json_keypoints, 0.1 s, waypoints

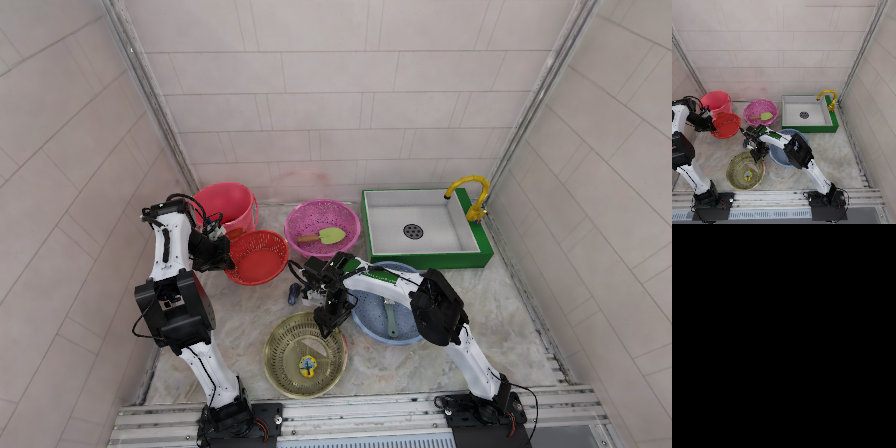R 206 80 50, -33 16 -93, -67 66 36, 44. L 350 352 179, 7 -41 -91, -16 90 -42, 3. Camera -126 82 909, 65 -3 -76, -4 -100 1
{"right": {"points": [245.8, 60.4, 161.3, 226.9, 59.2, 38.6, 184.3, 101.1, 61.4]}, "left": {"points": [341.2, 401.5, 288.2, 347.7, 362.4, 174.3, 351.3, 342.0, 183.9]}}

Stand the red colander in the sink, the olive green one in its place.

{"right": {"points": [248.7, 58.3, 172.6, 230.1, 57.3, 49.8, 187.4, 99.3, 72.6]}, "left": {"points": [348.0, 394.6, 292.3, 354.7, 354.1, 179.1, 357.8, 336.2, 187.4]}}
